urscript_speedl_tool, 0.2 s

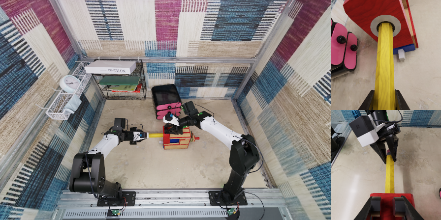R 12 719 430, -84 53 -6, -7 0 100, 39. L -125 799 430, 75 58 33, 3 46 -89, 25. Camera 911, 1 78 63, 100 -1 0

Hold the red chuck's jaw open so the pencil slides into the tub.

speedl(in_tool([-0.001, 0.002, -0.003, 0.00, 0.01, 0.01]), a=5) # right
rq_move(255) # right
speedl(in_tool([0.034, 0.002, 0.043, 0.00, 0.02, -0.01]), a=5) # left
rq_move(255) # left
